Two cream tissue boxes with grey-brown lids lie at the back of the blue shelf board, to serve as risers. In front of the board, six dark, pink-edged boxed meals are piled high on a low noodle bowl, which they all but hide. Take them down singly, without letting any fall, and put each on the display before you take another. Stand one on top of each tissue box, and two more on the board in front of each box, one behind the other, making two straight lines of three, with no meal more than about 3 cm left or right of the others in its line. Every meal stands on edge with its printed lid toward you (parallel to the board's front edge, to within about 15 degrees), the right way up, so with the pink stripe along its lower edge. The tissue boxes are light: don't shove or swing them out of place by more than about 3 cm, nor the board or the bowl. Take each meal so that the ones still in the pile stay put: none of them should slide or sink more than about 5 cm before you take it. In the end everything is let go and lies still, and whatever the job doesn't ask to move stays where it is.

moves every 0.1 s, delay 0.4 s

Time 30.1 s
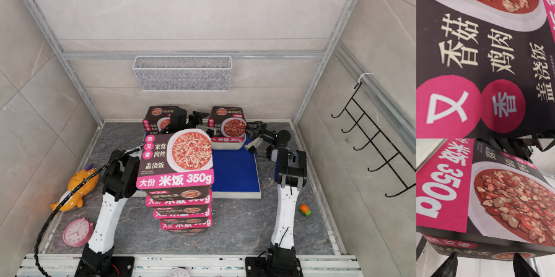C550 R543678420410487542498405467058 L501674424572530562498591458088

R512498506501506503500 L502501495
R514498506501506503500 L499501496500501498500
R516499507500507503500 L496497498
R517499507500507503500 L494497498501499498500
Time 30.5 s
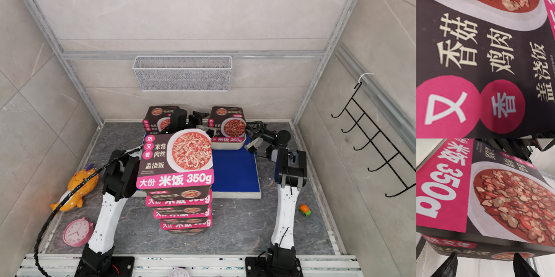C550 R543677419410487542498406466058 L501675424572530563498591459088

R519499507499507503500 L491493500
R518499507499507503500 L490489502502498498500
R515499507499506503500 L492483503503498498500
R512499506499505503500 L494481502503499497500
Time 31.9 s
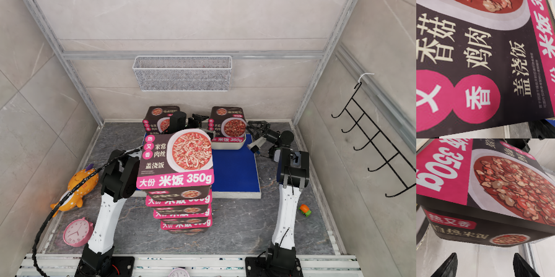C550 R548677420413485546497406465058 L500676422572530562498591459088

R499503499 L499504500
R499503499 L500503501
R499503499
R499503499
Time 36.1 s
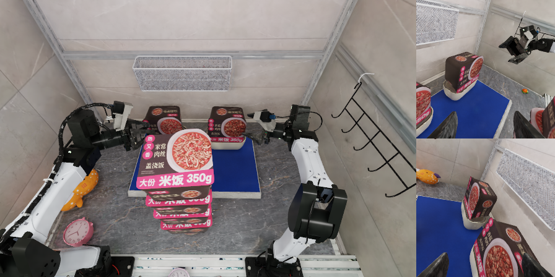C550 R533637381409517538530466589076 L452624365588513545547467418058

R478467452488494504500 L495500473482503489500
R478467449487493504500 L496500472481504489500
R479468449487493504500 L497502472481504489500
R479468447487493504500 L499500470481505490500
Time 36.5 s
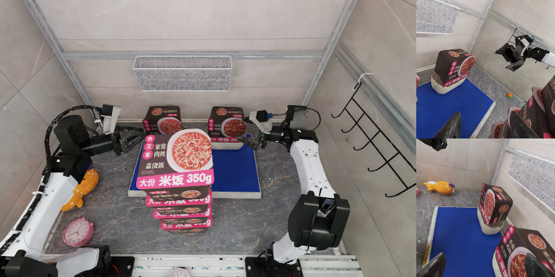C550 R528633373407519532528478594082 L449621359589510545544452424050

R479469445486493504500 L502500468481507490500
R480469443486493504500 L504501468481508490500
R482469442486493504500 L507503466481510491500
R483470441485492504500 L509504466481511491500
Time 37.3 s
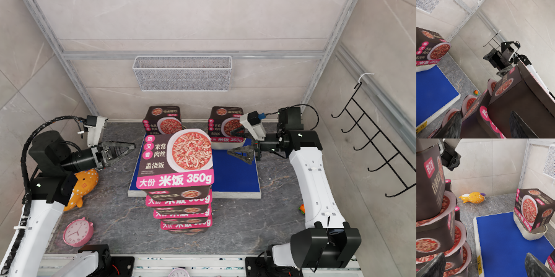C550 R516624350404523516518507598082 L447614339593504537528426438050

R492475457492493506500 L510507479487511497500
R494477465494494506500 L508508485489509498500
R495478468495495506500 L507508488490508498500
R495477470497495507500 L506509490492507499500
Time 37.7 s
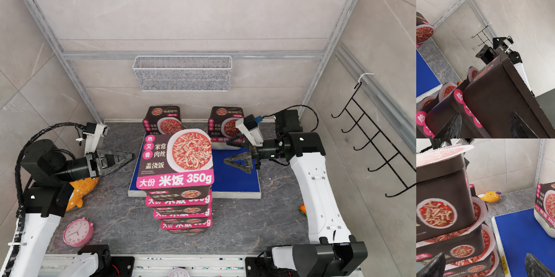C550 R512620337403524507513523597082 L450612329596501528516417447050

R496476470498494507500 L506509491493507499500
R496477471498494507500 L505507491494506499500
R496477472498494507500 L505507492494506499500
R496478472499494507500 L505507492495506499500
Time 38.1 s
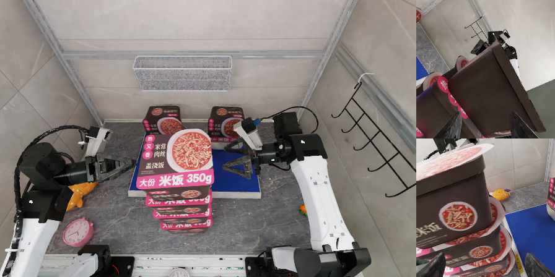C550 R511619333403525504511529595082 L451612325597501522512413452050

R496477473500494507500 L505506493496506499500
R497477475501495507500 L504506495497505500500
R497477477502496508500 L503506498498504500500
R498478479503496508500 L503506499498503500500
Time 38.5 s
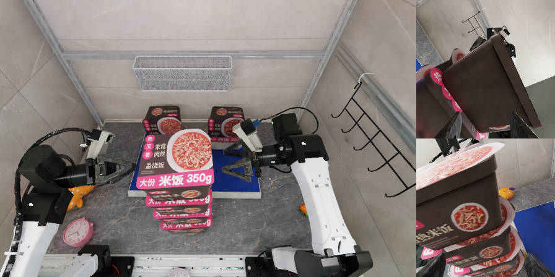C550 R510619330403525501510534594082 L452613322598501519509411455050

R498479481503496507500 L502505499498503500500
R498482483503495507500 L502506499499503500500
R498483484502496507500 L502505500
R498484486503496506500 L502503499
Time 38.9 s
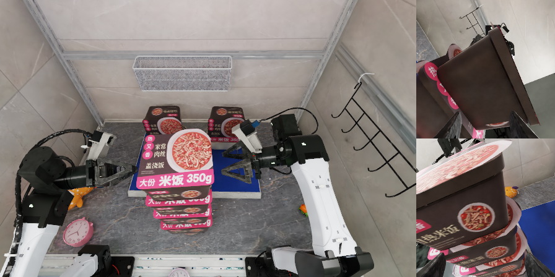C550 R510617327403524500509536593082 L453613320599500517508410457050

R499486488503497505500
R499490493502498503500
R500496498
hold
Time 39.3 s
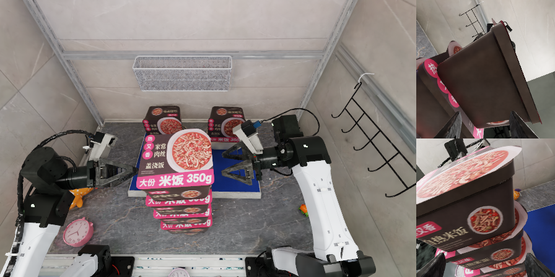C550 R510616326402522499507536593082 L453614320599500515507410458050

hold
R500502502
R500502502
R500502502
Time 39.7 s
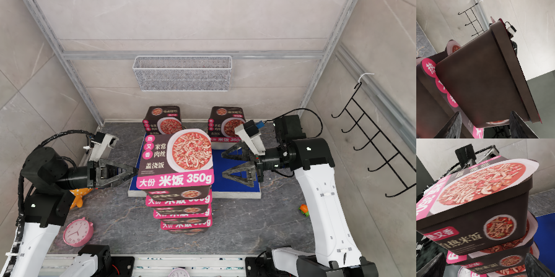C550 R509612323402518497503534594082 L453614319599500514506410457050

R500502502
R500501502
R500502502
R500501502
R500501501
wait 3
R491501500498497499500 L509501501497503500500
R482502499496493499500 L518500502495507500500
R476501498495490499500 L523501503494509500500
R475500498495490500500 L522501507493507500500
R483497499497493501500 L514497506497503500500
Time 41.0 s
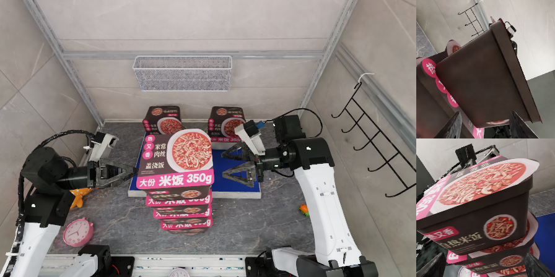C550 R509612323402518496502534594082 L454614319599500514506410457050

R489495498499495502500 L508493504
R494489496499496503500 L504487503
R495484495499495504500 L503481502502499499500
R496477496501496504500 L503471503506499499500
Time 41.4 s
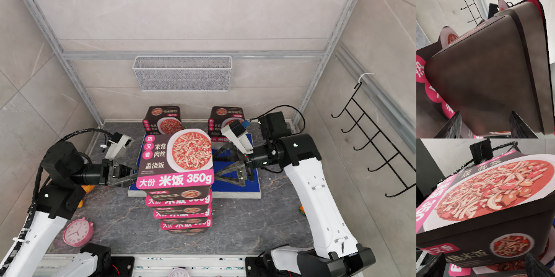C550 R502613321403518484492538592082 L461617319600502501502407463050

R496472497504497505500 L503463502510500498500
R497470503510498506500 L505460509516500497500
R498471511516499506500 L506462514521501497500
R499473517520500507500 L508464519525501496500
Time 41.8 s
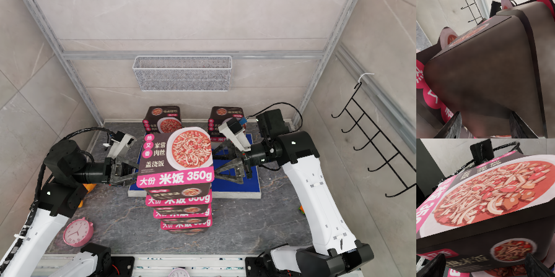C550 R501611322403518484492538592082 L462616320600502502502407464050

R500476519522500507500 L509465521528501496500
R500478518524499506500 L509466520529502496500
R499476517526498506500 L509465519530502495500
R498477517527498506500 L510466517531503495500
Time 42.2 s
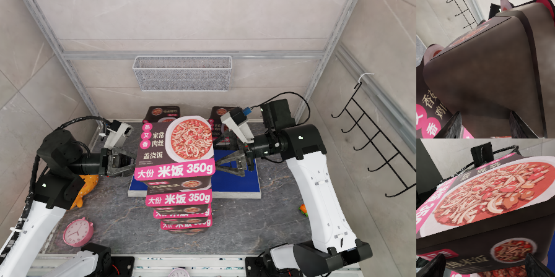C550 R502602326402517489494526596082 L463607324600500502501412453050

R498481517527497506500 L510469517531503495500
R498483518527497506500 L511471518531503495500
R498485520528497505500 L512472518532503495500
R498488521528496505500 L512475518532504495500
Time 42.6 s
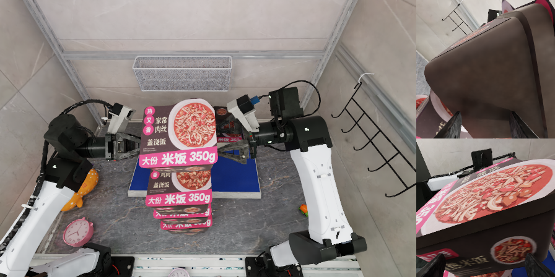C550 R504596333401516497498505600082 L465602334600497501499424436050

R498489522528496504500 L513476517532504495500
R497494524528495504500 L514480517532504496500
R497498525528495503500 L516484517532504496500
R497504528529494503500 L518490518532505496500
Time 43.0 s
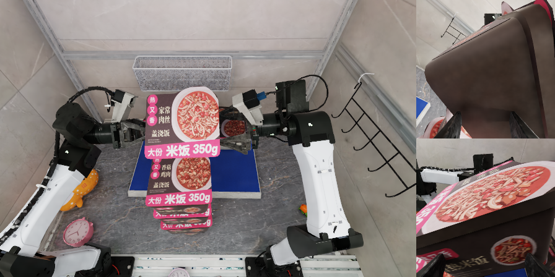C550 R506593338401514502500485599082 L467599342600495499496438422050

R496508530529494502500 L520495519532505496500
R496514531528494502500 L523502519531505496500
R496517530528494501500 L525507518530505496500
R494515522523494501500 L524504509526505497500
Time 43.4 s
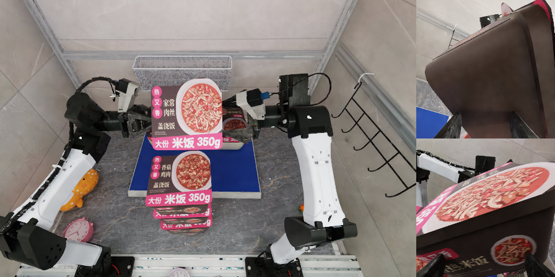C550 R508593347401513507502463593082 L470598352600493497494458409050

R494518520521494501500 L526508507523505497500
R494521519520494501500 L528512506521505498500
R495523519519494501500 L531514506520505498500
R496526519517495501500 L534520506519506498500
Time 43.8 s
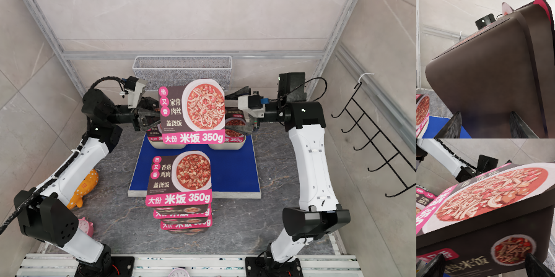C550 R511599359401512510501441581083 L473604365600492496495481402050

R497529518517495501500 L537523504517506499500
R496527514516495501500 L537522501516506499500
R497527511515495502500 L539524497516506499500
R496528510515494502500 L540527495515506499500
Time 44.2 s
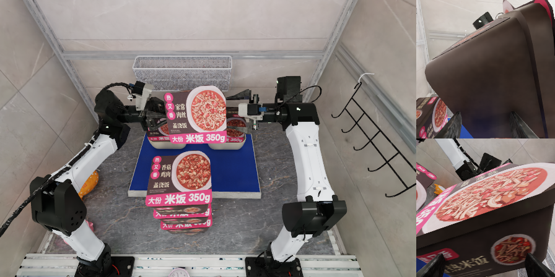C550 R513606365402513512500432573083 L474611372600493496496493400050

R496527507513494502500 L541528493513506499500
R495527504513494502500 L542532491512507500500
R495531502512494502500 L542536490511507501500
R494530501510494502500 L542537488510507501500
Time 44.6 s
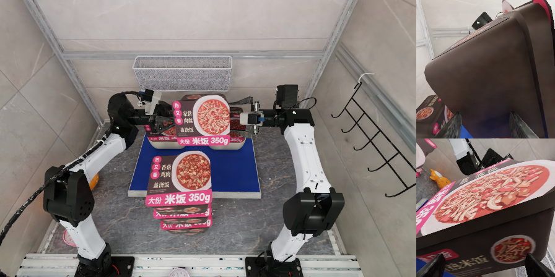C550 R518619372402514517501425566083 L479622378600494497497505400050

R494529499510493502500 L542538486510507502500
R493530498510493503500 L543538485510507502500
R492529497509493503500 L542537484509508502500
R492532496508494503500 L543541484508508503500
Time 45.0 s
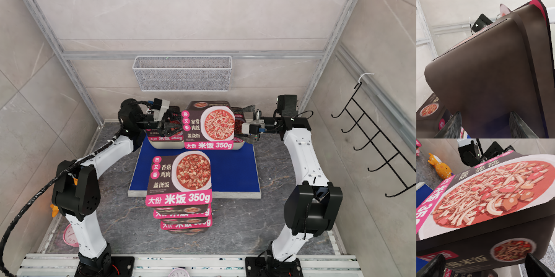C550 R521630376403514520501420561083 L482631381600495498498513401050

R492531496508493503500 L543540483508508503500
R491528496508493503500 L543537482508508503500
R491530497508493503500 L544538483508508503500
R490533496508494503500 L545539483509508503500
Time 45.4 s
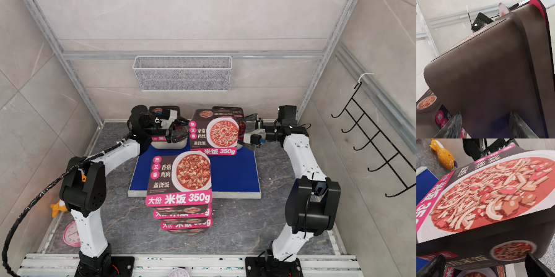C550 R526642378404515523501417556083 L487643383600498498499520402050

R489530495507493503500 L544536482508509502500
R489530497507494503500 L545536483509508502500
R489530499508494503500 L545534484510508502500
R489527497508494503500 L545530483510508502500
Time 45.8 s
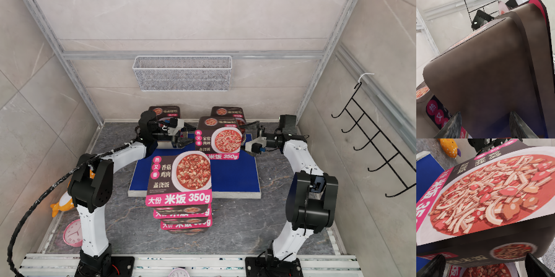C550 R530654381405515527501414551083 L491654385600502499499526403049

R490527500508494503500 L547528485511508502500
R490526502508494502500 L549526487512508502500
R488519500508493503500 L547518486511509501500
R487519498507493503500 L546515485511509501500
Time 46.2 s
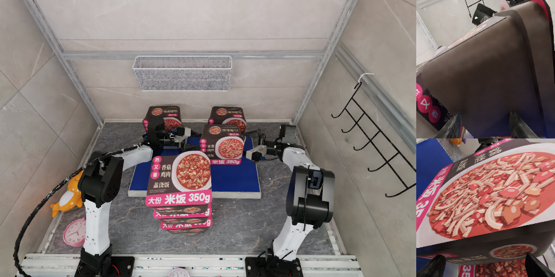C550 R534667383407516532501412547083 L495667387600506501499531405049

R485518497506493503500 L546512485511509500500
R482518495505492504500 L544511484510509499500
R480519493503492504500 L542511482508510498500
R476516489501491505500 L538509477505511498500
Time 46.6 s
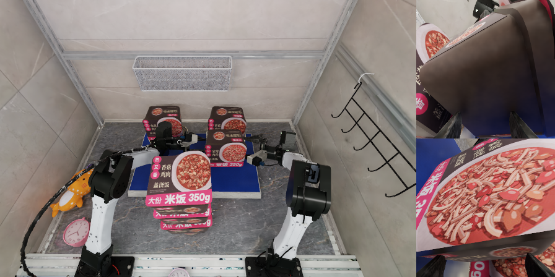C550 R539680387409517537500409542083 L499679391599511504500538407049

R475511487500490505500 L537504476504511497500
R474506487499490505500 L536499474504511497500
R474504487499490505500 L535498474503511497500
R474504486498490505500 L535499474503511497500
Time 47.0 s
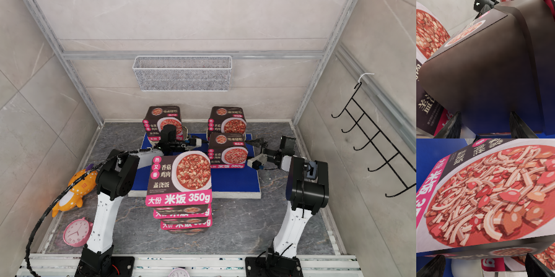C550 R541688390410517541500408539083 L502687393599514506500541409049

R474506484498489506500 L535501473502512497500
R484506490498494504500 L526503480501509498500
R492505494498497502500 L518503486500506499500
R496502497499499501500 L515501490499505499500
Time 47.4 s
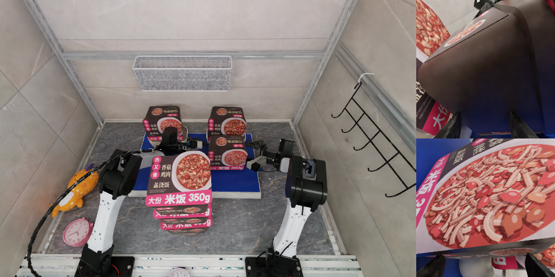C550 R541691390411517541500408539083 L502690394599515507500541409049

R502501498499501501500 L509501491499505499500
R506502499499502500500 L504502493499504499500
R509502499500503500500 L501502494499504499500
R511502500499503500500 L498503495498503499500
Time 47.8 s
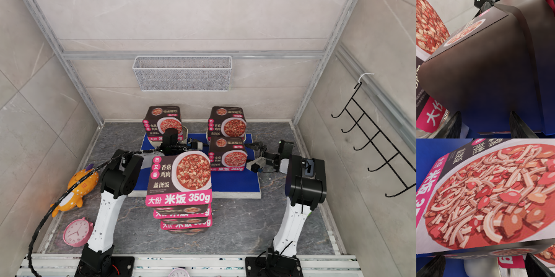C550 R542693390411518541500408540083 L502692394599515507500540408049

R513502500499503500500 L496503496498503499500
R513503500499504500500 L493503497497502499500
R514503500499504500500 L491503498497502500500
R513503500499504500500 L489503499497501500500
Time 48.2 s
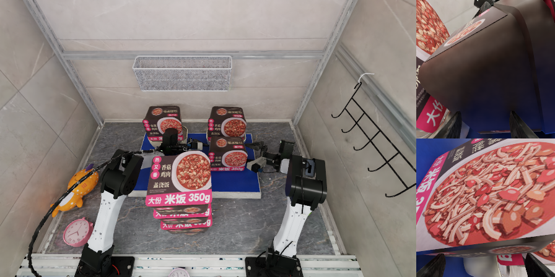C550 R542693390411518542500408539083 L502692394599515507500540408049

R511503500499503500500 L490503499497501500500
R509503500 L491502500497501500500
R506503500 L492499501
R505503499 L493498502
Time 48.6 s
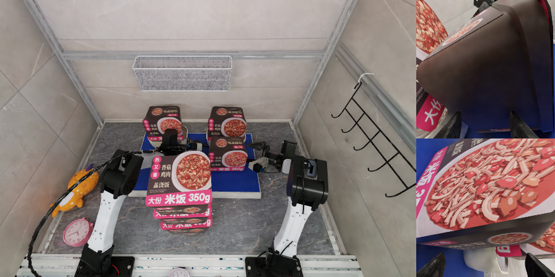C550 R545693391412518545501408538083 L501693393599515506499541409049

R504503499 L494498502
R504503499 L494498502
R504503499 L494498502
R504503499 L497498501
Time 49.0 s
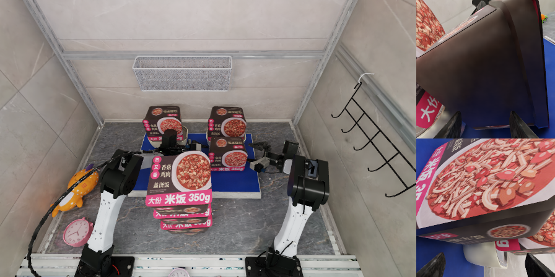C550 R547693391413518546501408538083 L501694392599515505499540408049

R502503499 L499498500
R501503499 L501497499
R499503499 L501497500
R500502499 L501497500
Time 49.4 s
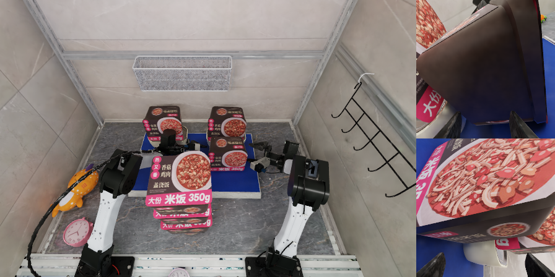C550 R547693391413518546501408538083 L499694393599515505499539408049

R500502499 L501497500
R499502499 L501497500
R500502499 L501497500
L501497500
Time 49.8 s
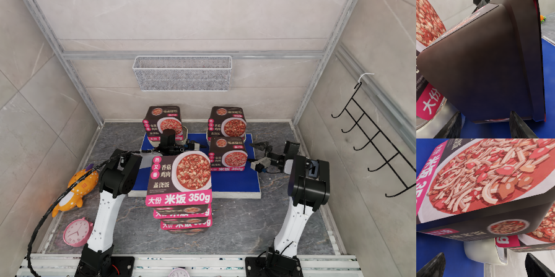C550 R548693391413518546502408538083 L499694393599516504498538407049

L501497500
L501497500
L501497500
L501497501
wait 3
R503497498497502501500 L497496500499499501500
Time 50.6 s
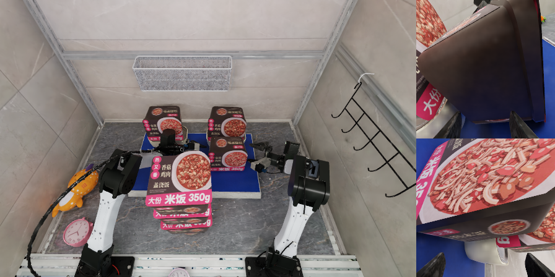C550 R548693391413518546502408539083 L499694393599515505498538407049

R505494496494504503500 L494493498
R510487492490506506500 L489488495497498503500
R513477490487508508500 L483488493495497504500
R515465489487510510500 L477491491492496506500
R514459488486510511500 L473494491491496507500
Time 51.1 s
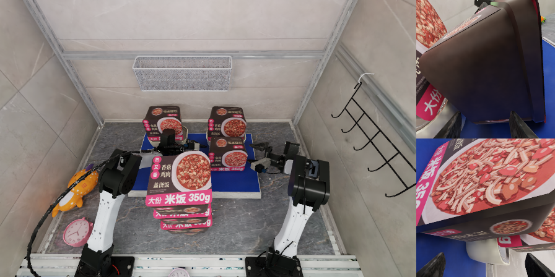C550 R548694390413518547503409541083 L499693393599515505498537407049

R512460487484510512500 L472497489490495508500
R510462487483510513500 L472498487490495508500
R506465485482509515500 L471499485490495508500
R502466484481508516500 L471499485490495508500
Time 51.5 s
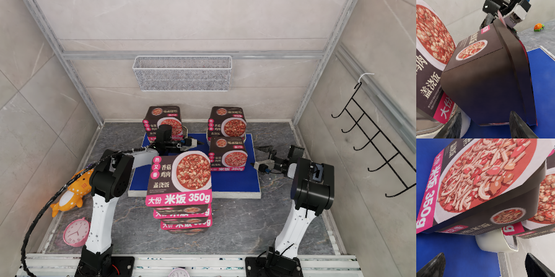C550 R552692386416519551514417554083 L495684391598517506499536407049

R497466485481507516500 L470500486490495508500
R494464486482505516500 L469501485490495508500
R490464486482504517496 L469503484490495508500
R487466486481503517500 L469504483490494508500
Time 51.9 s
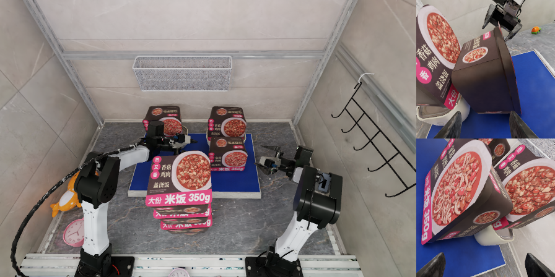C550 R555684381419518556530431565083 L487677388597522508501530405049

R484467484480502518493 L469503482490494507507
R481466484481501517495 L469503482490495507507
R477466483481499517493 L470503482490495506508
R476467483481498517500 L470504481490495506505
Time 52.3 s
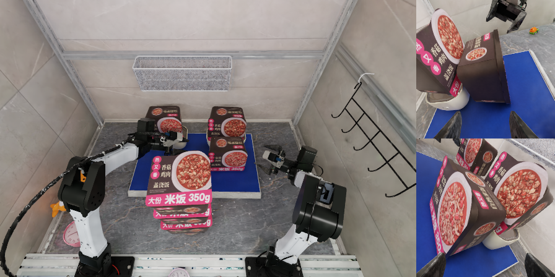C550 R554676377420516558544451575081 L479671384595528512505526403049

R476469482480498517494 L471504479490495506506
R475471481479498517500 L471504479490495506500
R475472480479497517494 L473503479490495506506
R475472480479496516500 L473504478490495506500
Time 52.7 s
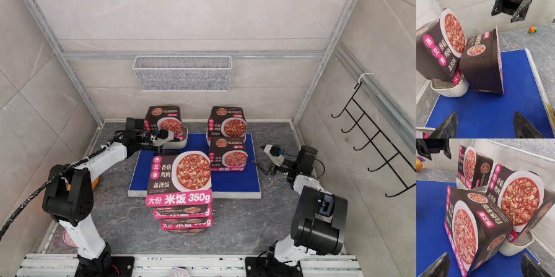C550 R548668372418514556553478582072 L469665379593533516510521403060

R475473479479496516494 L475505477489495506506
R474474478479495516500 L475506476489495505500
R474475477479495515494 L476506476489496505505
R475475477480495515500 L477506475490496504500
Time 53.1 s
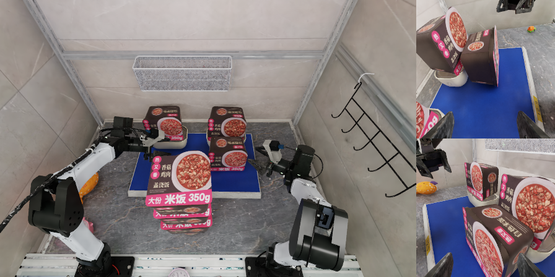C550 R543663367416512553553501585066 L462660375591536519514518403066

R475474476480494514494 L480505475490496504506
R476475475480494514500 L482503473490496504500
R476474476481494513494 L484503472490497503506
R476475474480493513500 L485504472489497503500
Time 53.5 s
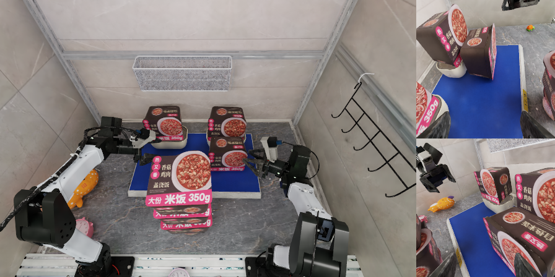C550 R536658362413510548548529583060 L454656369589540522518514403072

R477475474480493512494 L488504471488498502505
R478475473481493512500 L491504469487499501500
R478476472480492511500 L494502468487499500500
R479477470480492511500 L496500467488500500500
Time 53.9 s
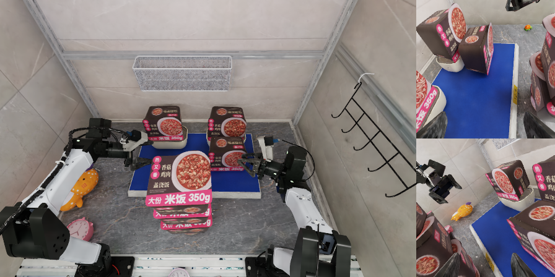C550 R529654356409508542539554575053 L449651362587543525522511403079

R479476470480491510500 L500499466487501499500
R480477469480491510500 L502498465486502498500
R481478468479491509500 L505497465486503496500
R482480468479490509500 L507494464486503495500
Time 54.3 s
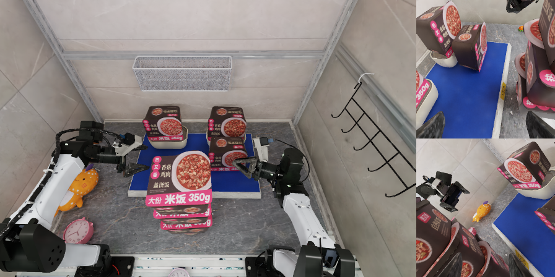C550 R522650349406506535528574562049 L447648353586545524524505403083

R483479467479490508500 L510491463486505494500
R485481468481490507500 L512491464485505493500
R489482474487492505500 L511495472486505494500
R491485477490492504500 L510495477487504494500
